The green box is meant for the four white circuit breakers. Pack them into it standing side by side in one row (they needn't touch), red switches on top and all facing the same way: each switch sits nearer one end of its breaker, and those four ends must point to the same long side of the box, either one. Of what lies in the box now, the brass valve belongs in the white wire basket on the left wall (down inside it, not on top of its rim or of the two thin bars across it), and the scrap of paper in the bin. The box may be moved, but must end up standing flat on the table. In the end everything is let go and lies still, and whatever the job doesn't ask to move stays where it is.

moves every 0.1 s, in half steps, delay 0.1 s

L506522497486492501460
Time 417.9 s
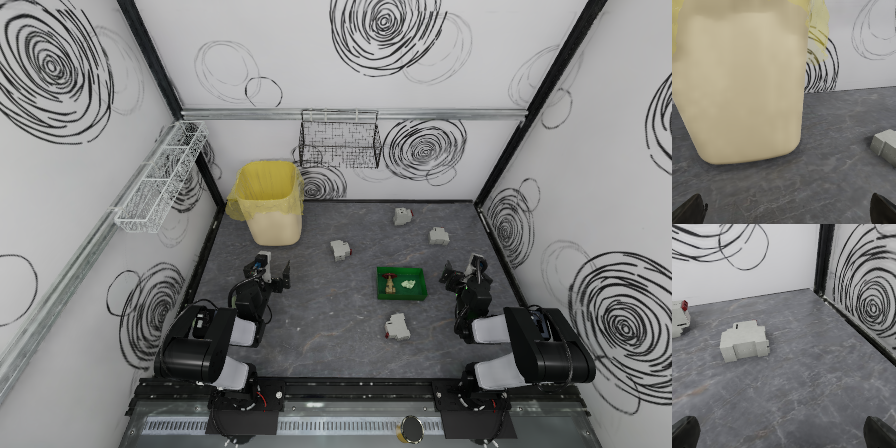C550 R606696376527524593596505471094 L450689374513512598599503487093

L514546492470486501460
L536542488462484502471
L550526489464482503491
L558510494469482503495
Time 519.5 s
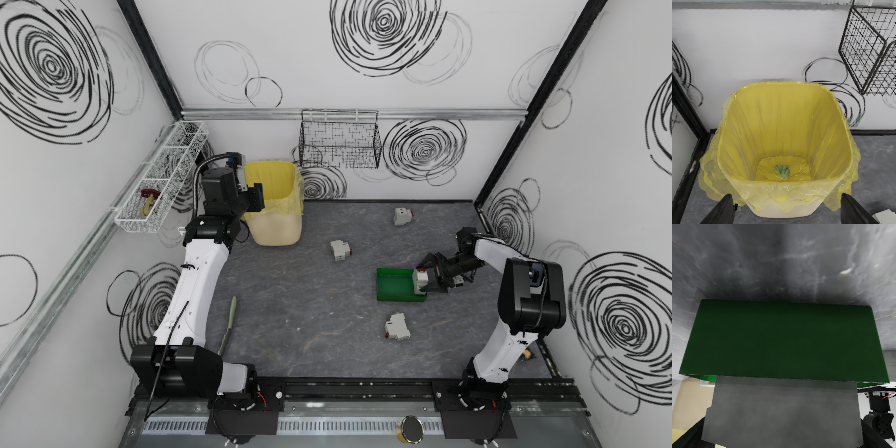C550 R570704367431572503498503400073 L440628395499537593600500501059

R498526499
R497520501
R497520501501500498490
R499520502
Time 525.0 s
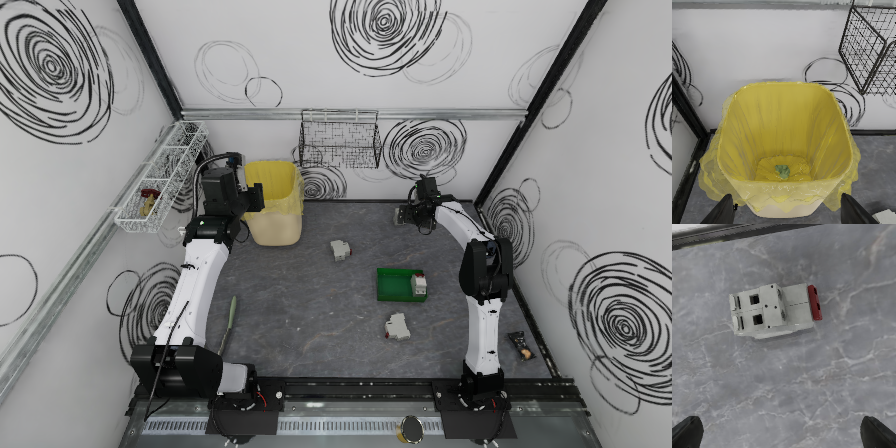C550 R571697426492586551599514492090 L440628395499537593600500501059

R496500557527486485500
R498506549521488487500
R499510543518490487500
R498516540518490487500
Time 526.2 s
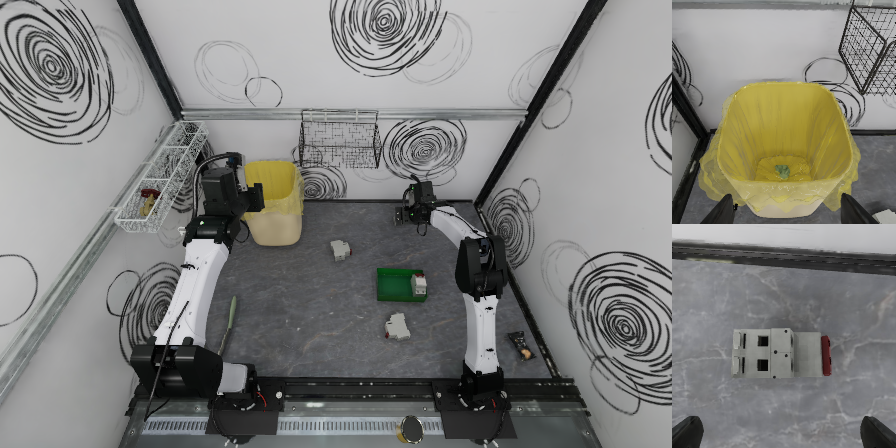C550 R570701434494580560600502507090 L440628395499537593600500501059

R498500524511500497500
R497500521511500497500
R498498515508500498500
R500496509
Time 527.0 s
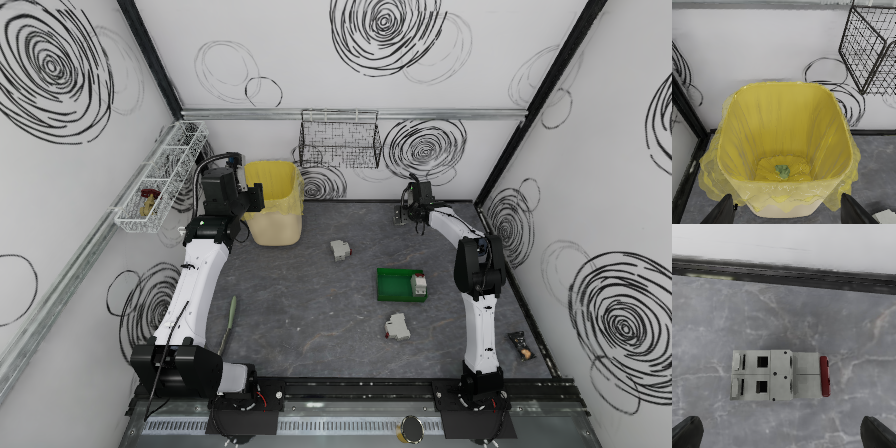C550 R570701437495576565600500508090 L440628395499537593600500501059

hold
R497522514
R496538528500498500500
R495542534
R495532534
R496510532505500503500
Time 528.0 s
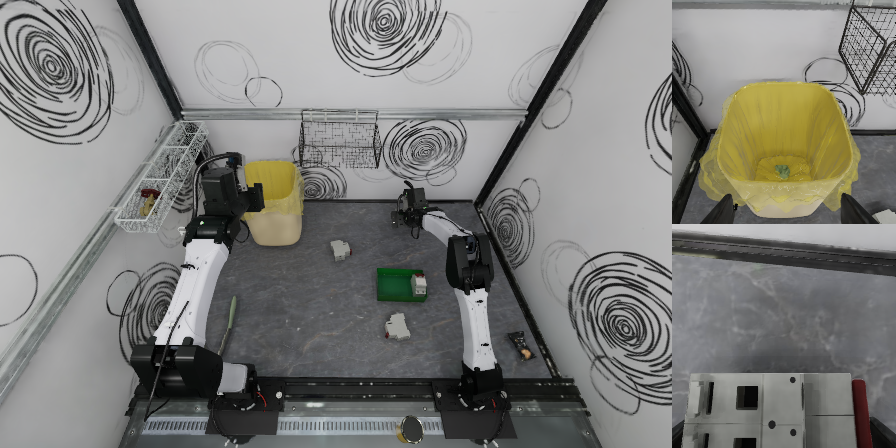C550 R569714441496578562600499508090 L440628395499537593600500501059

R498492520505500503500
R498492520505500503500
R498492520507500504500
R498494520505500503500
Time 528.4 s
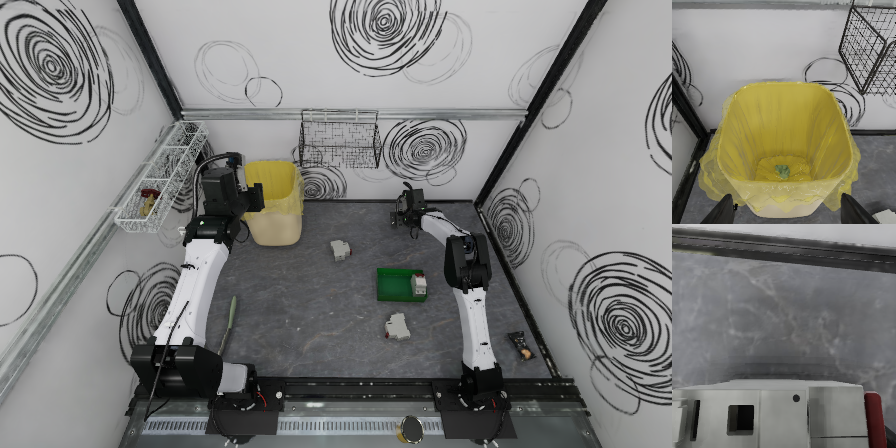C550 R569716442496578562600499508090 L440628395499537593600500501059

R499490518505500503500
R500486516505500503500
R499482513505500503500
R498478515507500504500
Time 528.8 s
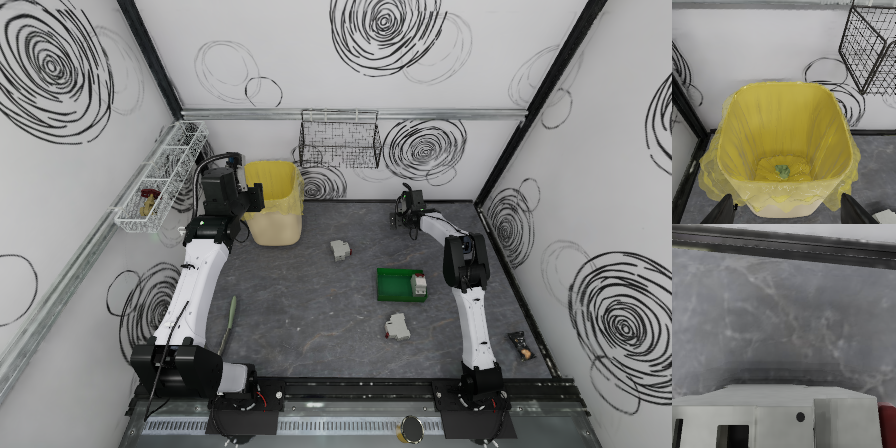C550 R569718443496579562600499508090 L440628395499537593600500501059

R498478515507500504500
R499478513505500503500
R500480512
R498486508
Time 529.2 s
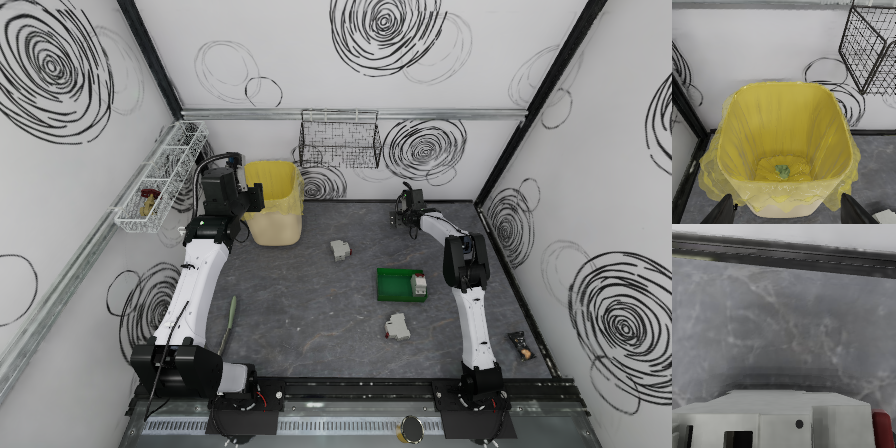C550 R569716444495577563600499508090 L440628395499537593600500501059

hold
R498506495
R500508496
R500508496
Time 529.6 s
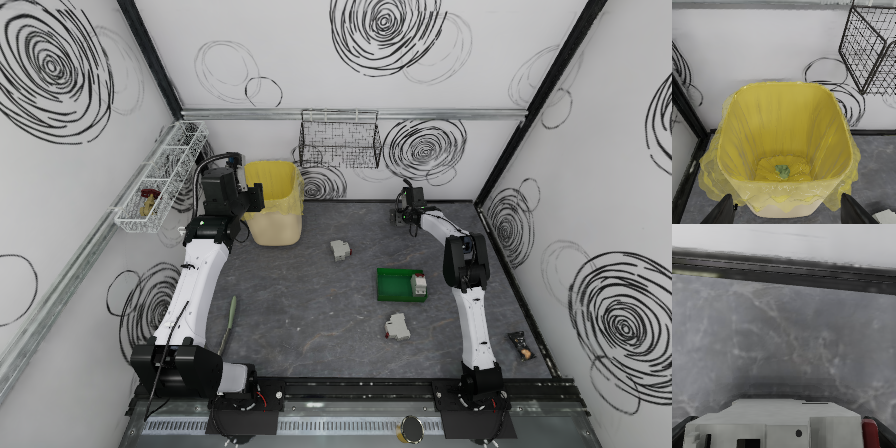C550 R568714445495576565600500508090 L440628395499537593600500501059

R498508495
R500506496
R500504496
R500502496
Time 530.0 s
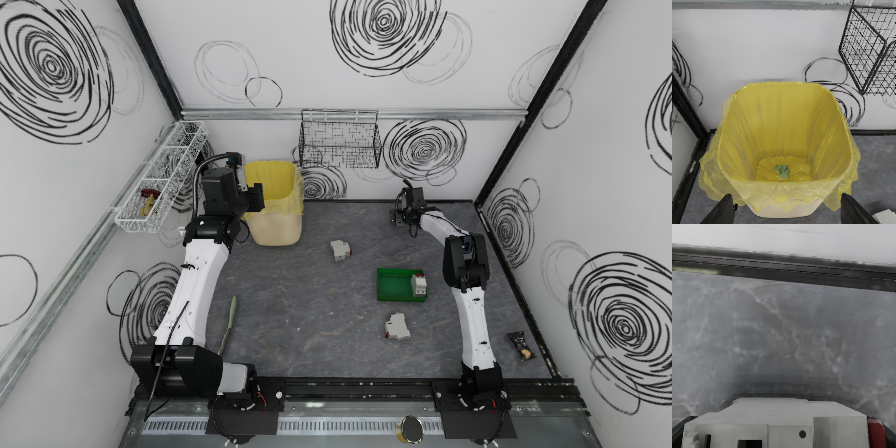C550 R568715445494576564600500509090 L440628395499537593600500501059

hold
hold
R501500498500500500460
R501500498500500500460
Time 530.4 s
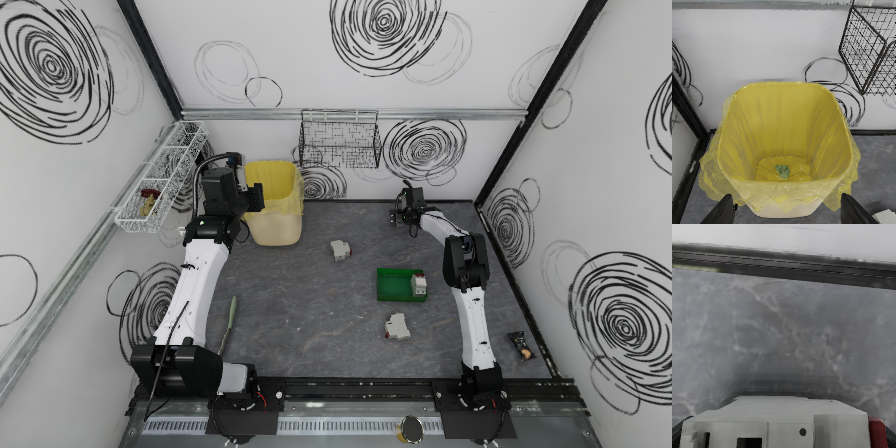C550 R568715445495577564600500508081 L440628395499537593600500501059

R500500500500500500460
R502500501500500500460
R500500500500500500460
R500500500500500500460
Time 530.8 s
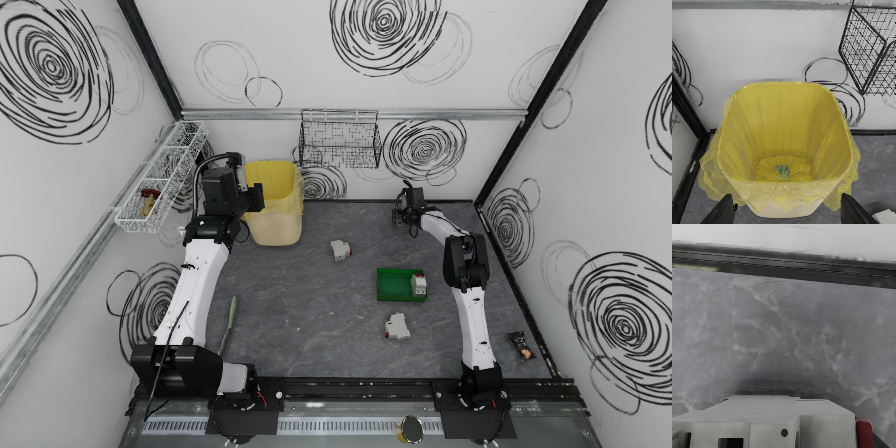C550 R568715445494577564600500509070 L440628395499537593600500501059

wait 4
R510488487494512499490
R520476477485524498490
R521460479487540499490
R520444488491550500490
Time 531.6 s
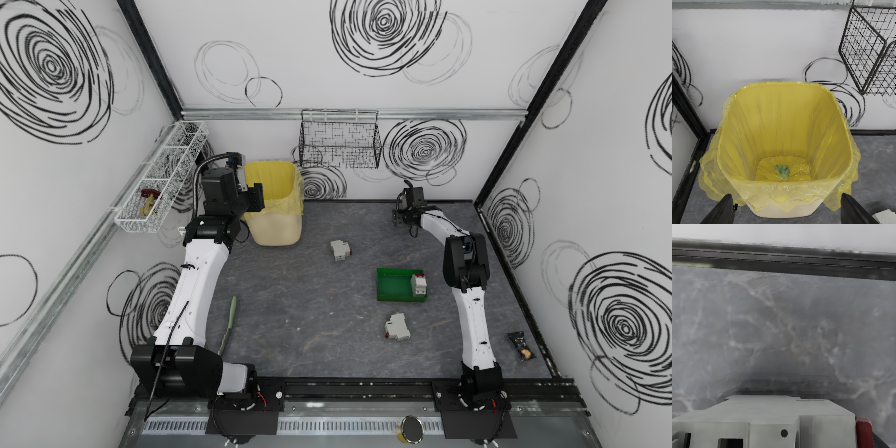C550 R569715443497579561600501504070 L440628395499537593600500501059

R507442492503558499490
R495446488510560499490
R493462476511562497490
R494464474513560498490
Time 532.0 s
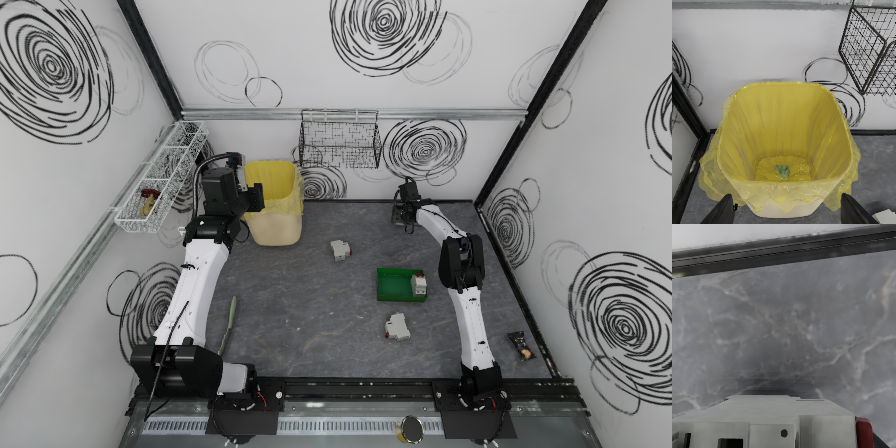C550 R569711440511582556598500481070 L440628395499537593600500501059

R501466482518558496490
R506470490521554496490
R510480499521542496490
R510490503517530494490
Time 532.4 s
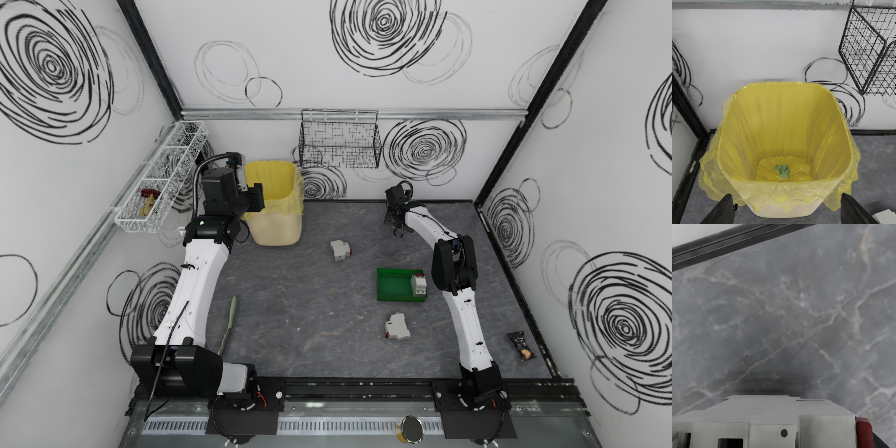C550 R565711435523581554592500460070 L440628395499537593600500501059

R510500506513520493490
R511502509513514493490
R510502510510510494490
R509500512513510493490
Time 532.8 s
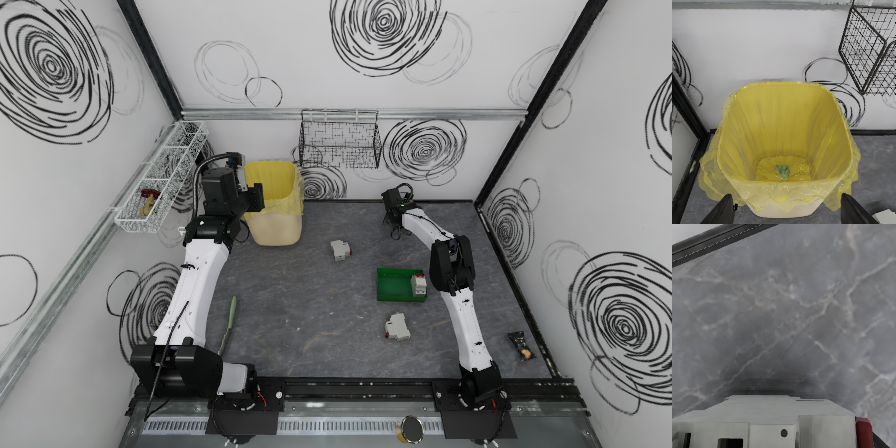C550 R565714434527581553589500454070 L440628395499537593600500501059

R507494516513508493490
R508496514513508493490
R508500511510508494490
R509500509510508494490
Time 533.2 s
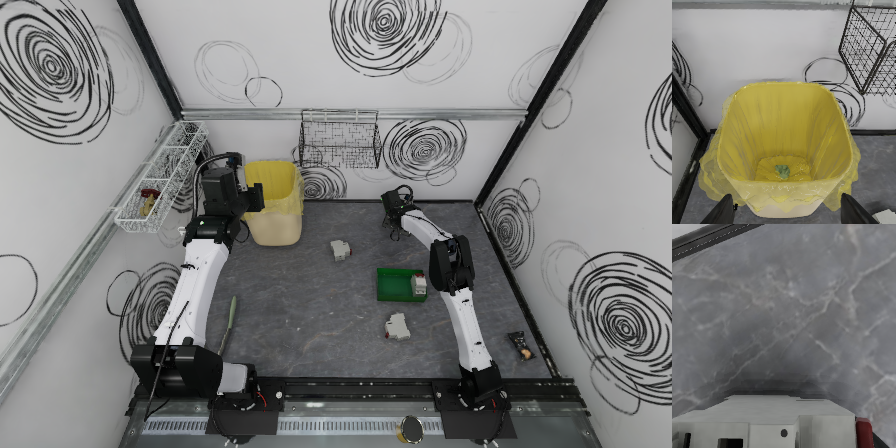C550 R565715435528580554588501453070 L440628395499537593600500501059

R508500507508506493490
R508500507507506495490
R509500505506506494490
R510498503505506496490
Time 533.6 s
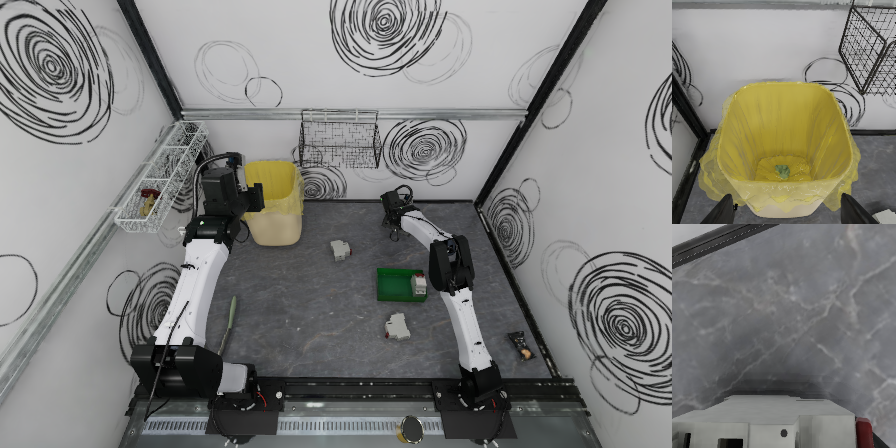C550 R565715435528579555588501453070 L440628395499537593600500501059

R508500502505506496490
R508500502505506496490
R508500502503504495490
R506498501
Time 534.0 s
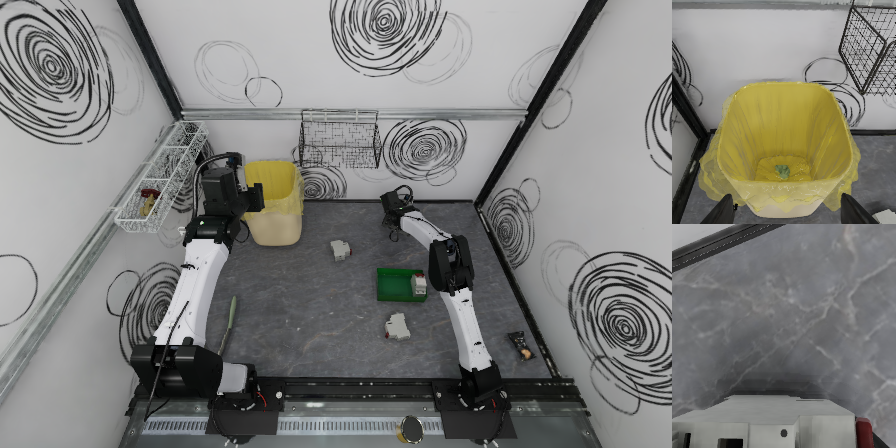C550 R565715436530578556587501451070 L440628395499537593600500501059

R506498501
R504500500
hold
hold
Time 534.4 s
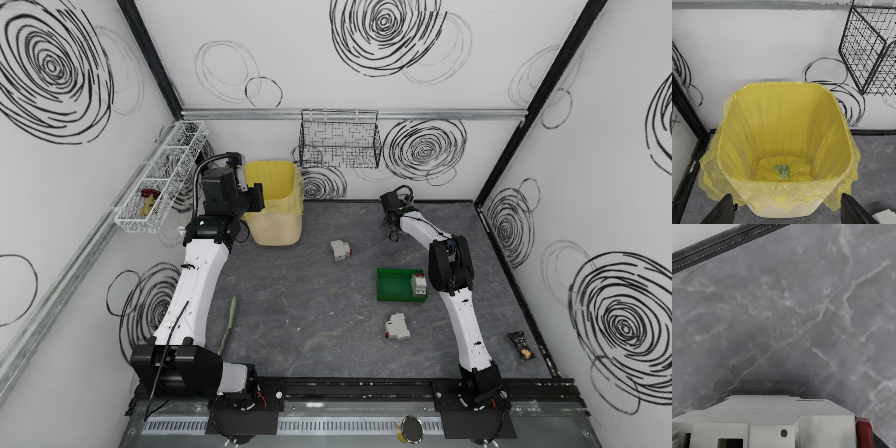C550 R566715436531577556587500450070 L440628395499537593600500501059

hold
hold
R500500500500500500517
R500500500500500500517
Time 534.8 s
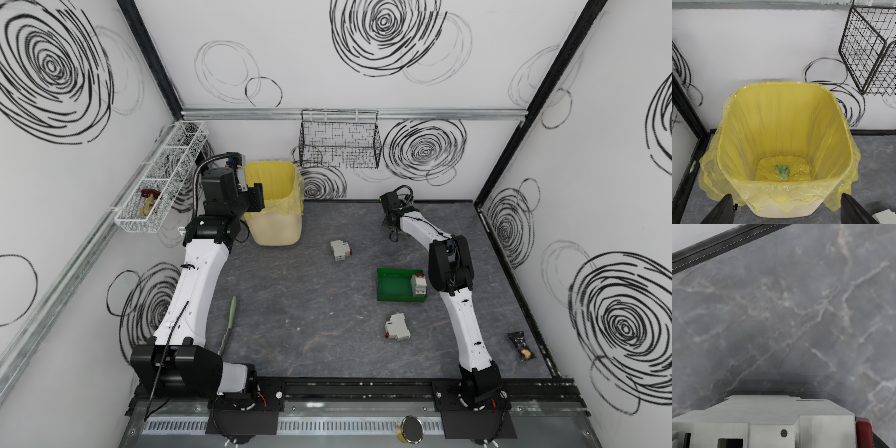C550 R566715436532577556587500450070 L440628395499537593600500501059

R500500500500500500516
hold
R497502498
R496502500
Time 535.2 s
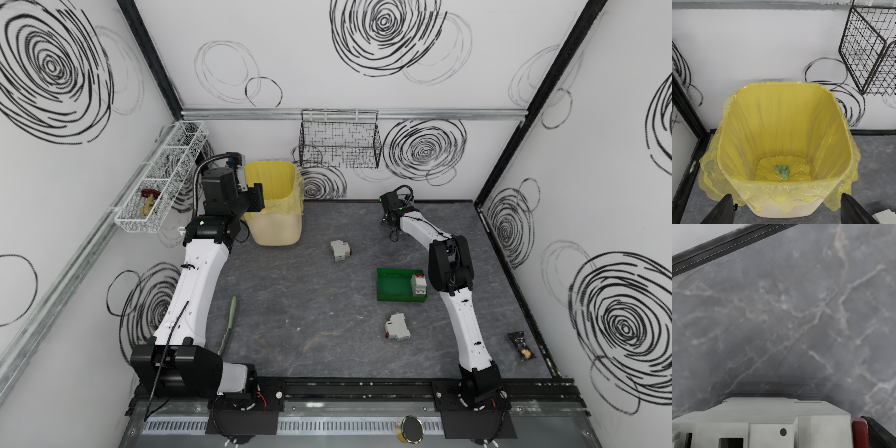C550 R567715436533576556587500450086 L440628395499537593600500501059

R498482483493498501500
R501462469487500499500
R489416483496496503500
R475366504510490506500
R466360520525478512500
R464372523532466513500
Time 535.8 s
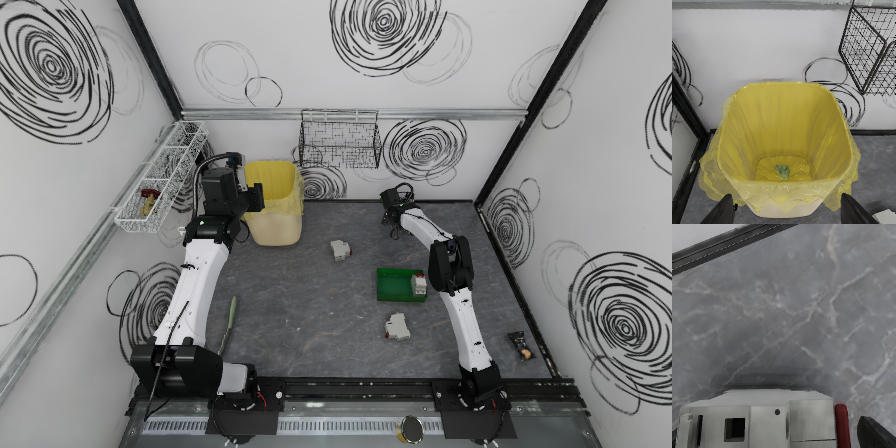C550 R566710435533577554587497451086 L440628395499537593600500501059

R472396514534456512500
R478410515536448513500
R482424513539444512500
R489424519541442513500
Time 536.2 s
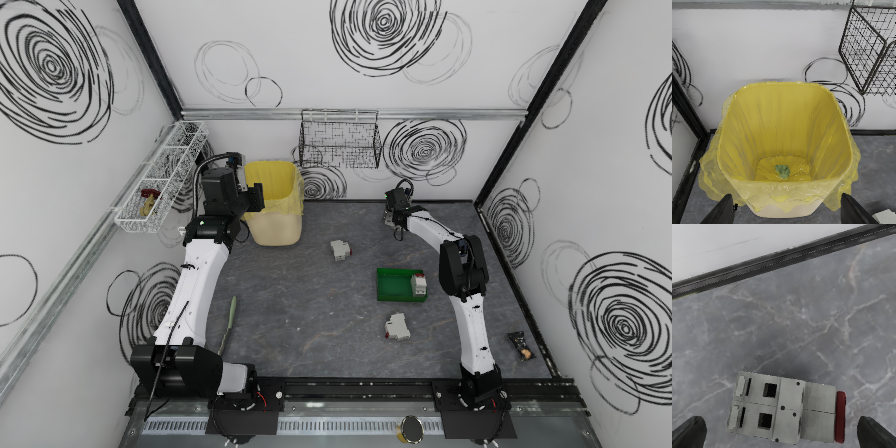C550 R564704433520573565594503467086 L440628395499537593600500501059

R490420522544440515500
R484414521547438515500
R479412518547436515500
R476412514548436513500
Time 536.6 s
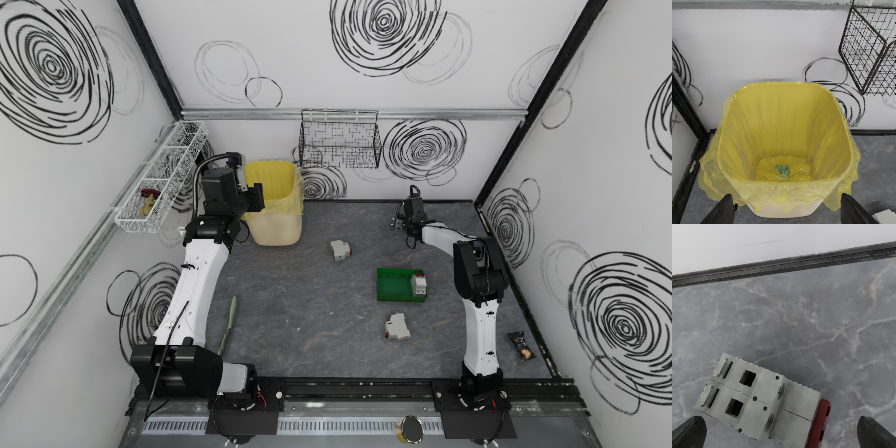C550 R568706432501568573599509490086 L440628395499537593600500501059

R475412511548434513500
R477414508548434513500
R476414505548432513500
R478416502550432514500
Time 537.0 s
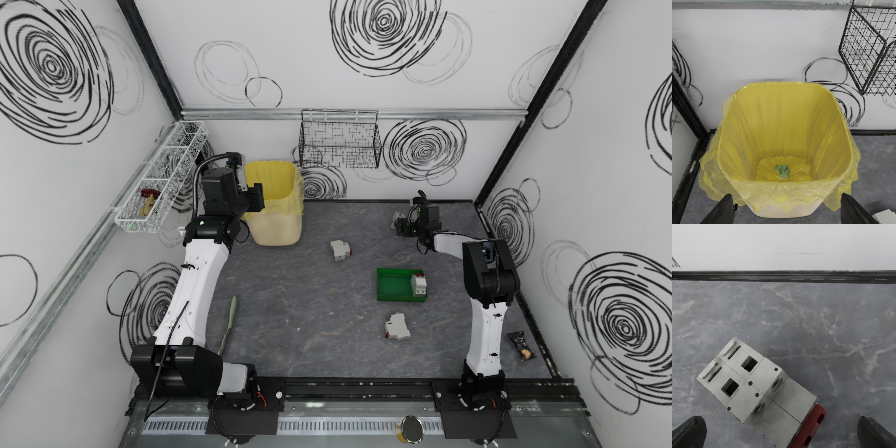C550 R569707431479559578598514516086 L440628395499537593600500501059

R479420497548432513500
R479432493546432512500
R478446490544432511500
R478468486541430509500
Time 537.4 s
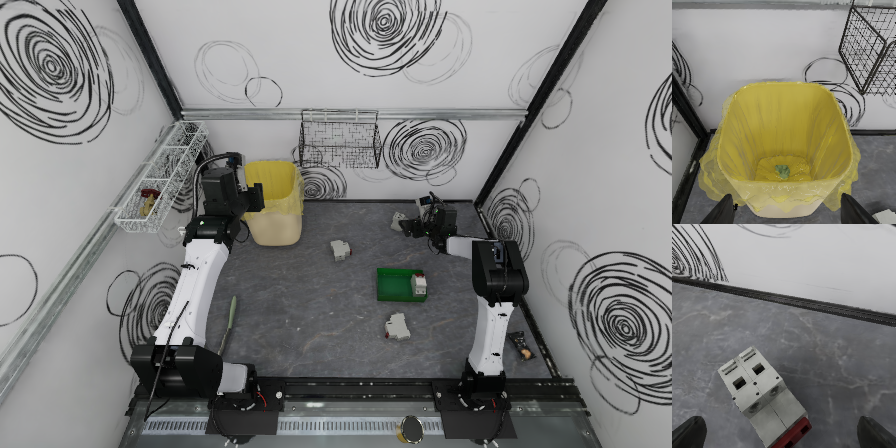C550 R572701432457544579590514542086 L440628395499537593600500501059

R479490484536432509500
R479492484534432510500
R478478490536434509500
R477468492538436510500
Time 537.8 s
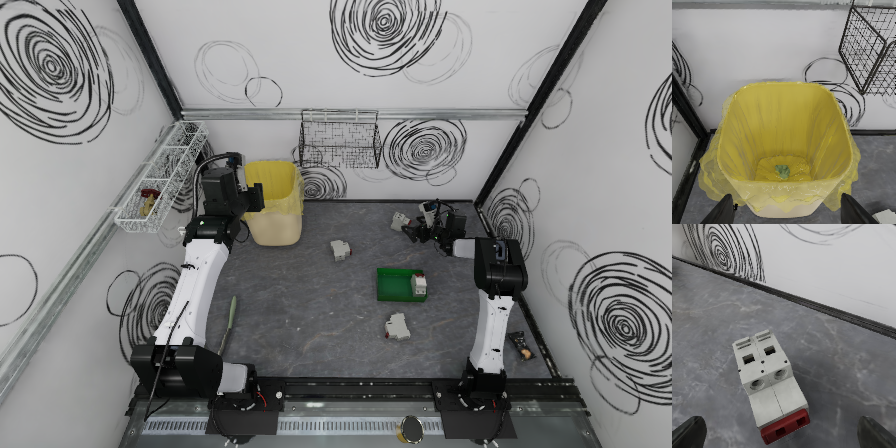C550 R573706431436534569576512564086 L440628395499537593600500501059

R478468495538440510500
R480476496534444510500
R475488500526458507500
R472494501518470505500
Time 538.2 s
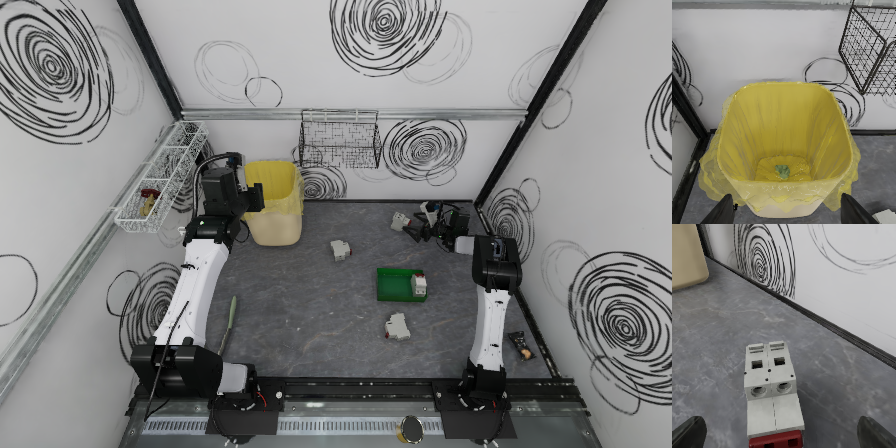C550 R572705433421523557560504580086 L440628395499537593600500501059

R470498500511478504500
R474496502509484505500
R474492502509486505500
R473490499507486504500
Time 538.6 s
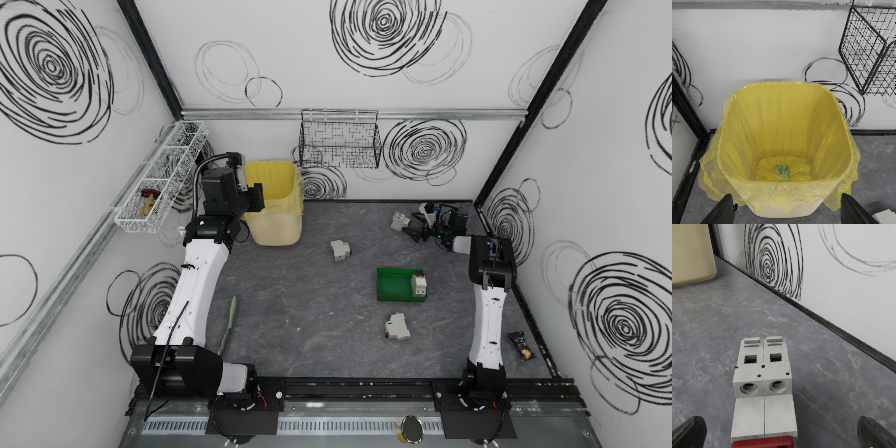C550 R571708435419521554556502583086 L440628395499537593600500501059

R473488499507486504473
R475488500507488504473
R475492500504488505485
R476494498504488505500
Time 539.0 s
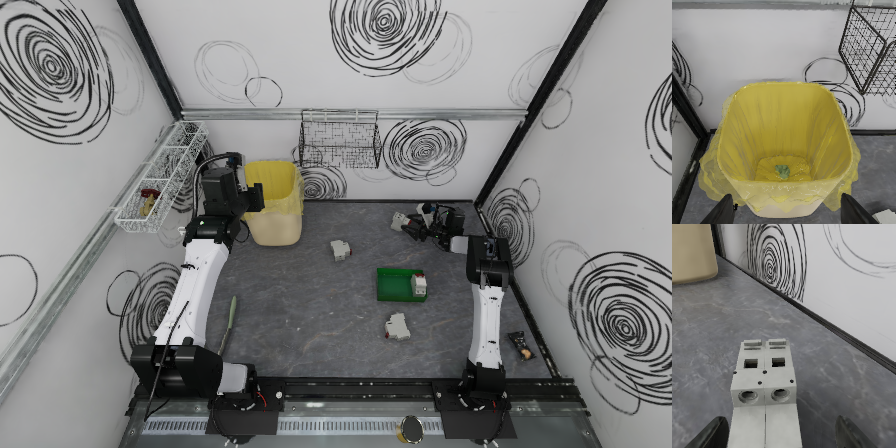C550 R569709436418520553555500584060 L440628395499537593600500501059

R479490497504490505500
R481486496504490505500
R486482497503490504500
R487484495503490504500
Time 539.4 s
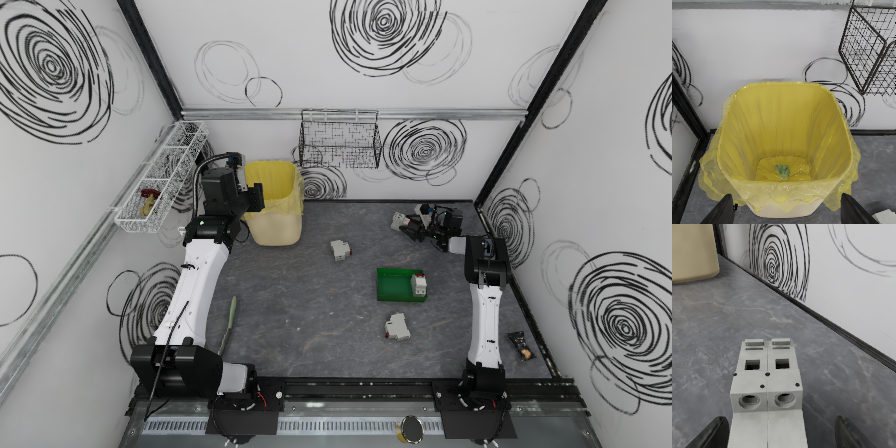C550 R568710436417520553554500584059 L440628395499537593600500501059

R487484495503490504500
R488488493502490505500
R488488493500492504500
R490492494500494504500
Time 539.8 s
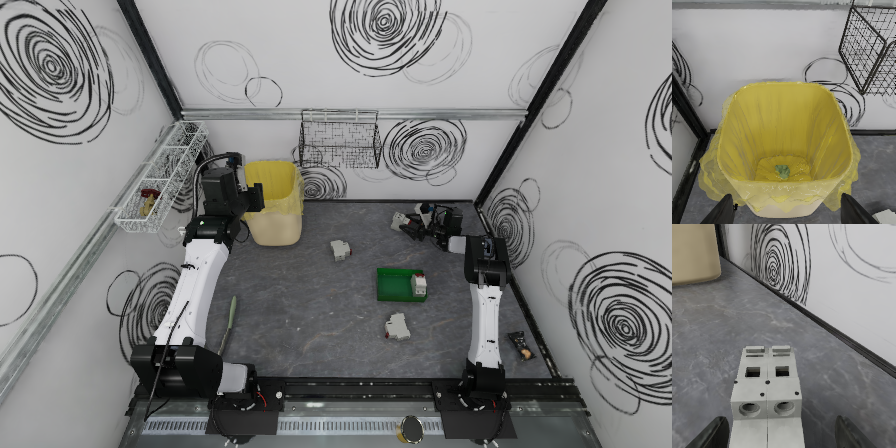C550 R567709436416518552553499585059 L440628395499537593600500501059

R494496494
R497496498
hold
hold
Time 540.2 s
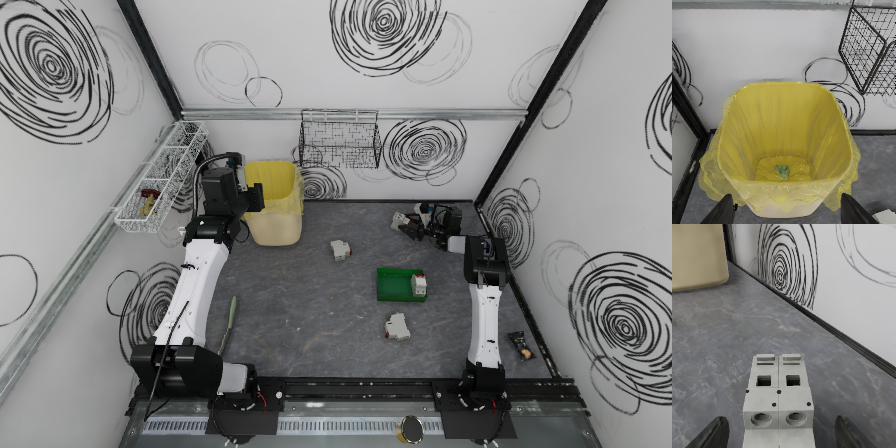C550 R566708435415517550550500586059 L440628395499537593600500501059

hold
hold
hold
hold
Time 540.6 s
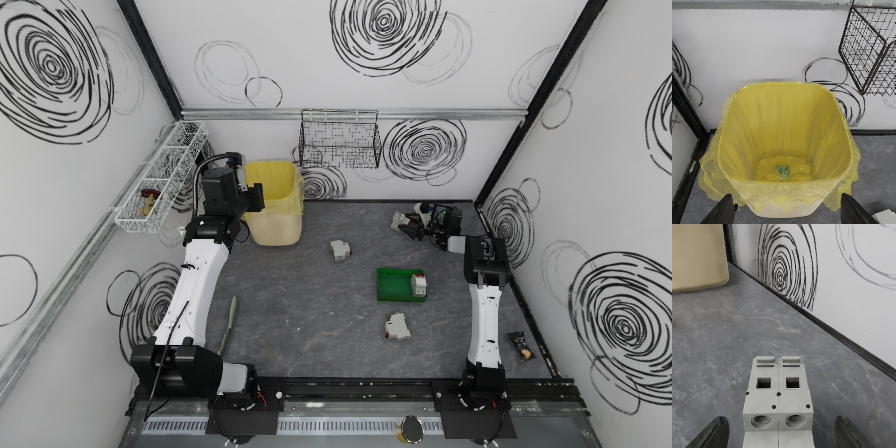C550 R566708435415517550550500586059 L440628395499537593600500501059

R502502501498500499460
R503502499498500499460
R502502501498500499461
R502504501498500499468
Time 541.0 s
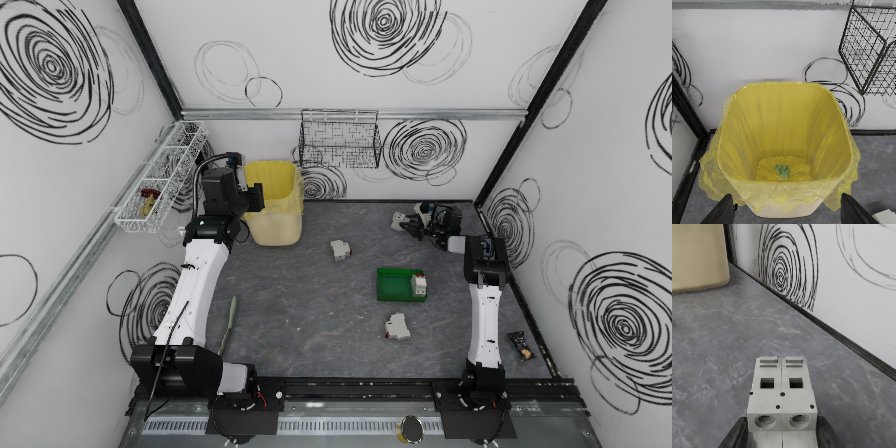C550 R566708435415517550550500586033 L440628395499537593600500501059

R502504501498500499468
R502502501498500499468
hold
hold
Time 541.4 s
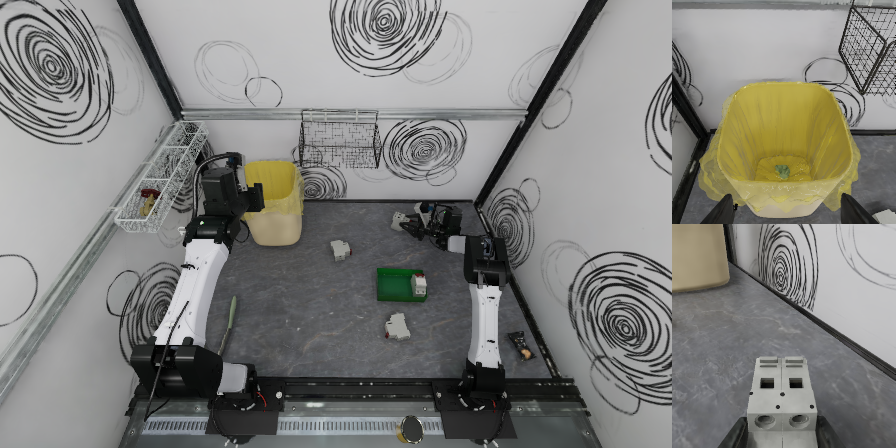C550 R566708435415517549550500587033 L440628395499537593600500501059

hold
hold
hold
hold
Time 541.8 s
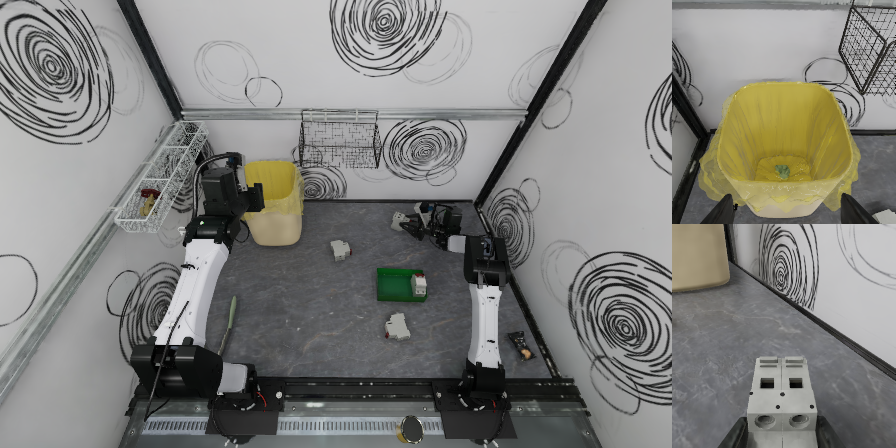C550 R566708435415517549550500587033 L440628395499537593600500501059

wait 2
R504494497490506497490
R505488496481510494490
R507474488467516489490
R510462483457524483490
R506444469453528478490
R502428455455528475490
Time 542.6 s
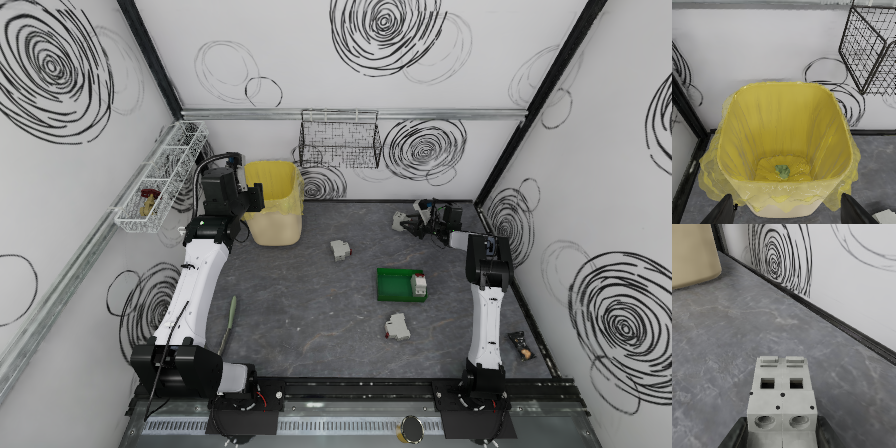C550 R566707435419529551556510582033 L440628395499537593600500501059

R496418438457528474490
R491408431462528474490
R487408424466528474490
R487410420466528474490
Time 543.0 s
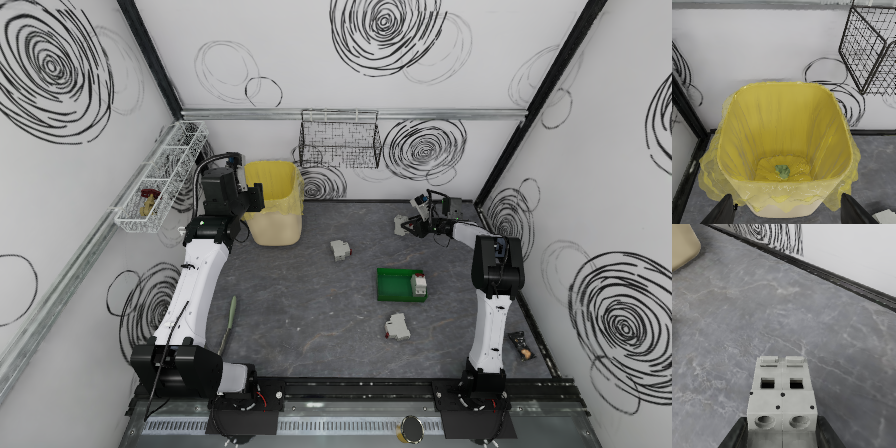C550 R566702426432553550568522570033 L440628395499537593600500501059

R489422416465530476490
R491432413464530475490
R492440408464532475490
R493442407464532475490
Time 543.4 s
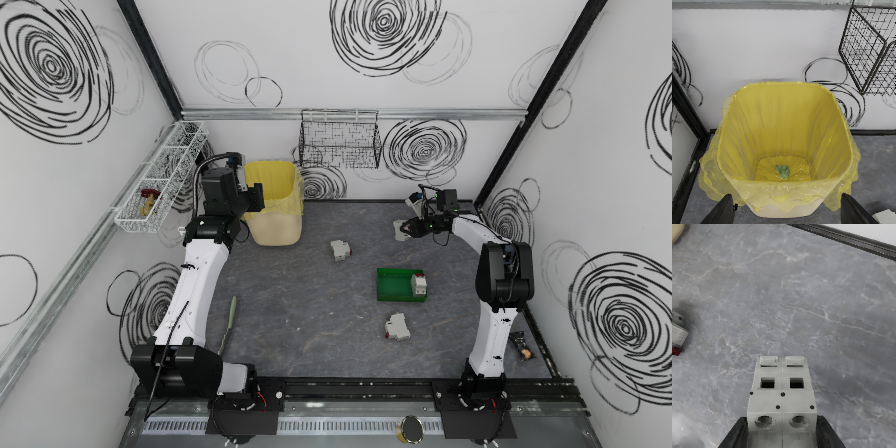C550 R562695414446572544579525556033 L440628395499537593600500501059

R492440408465532476490
R493436414469534478490
R493432418471534477490
R492432420473534478490
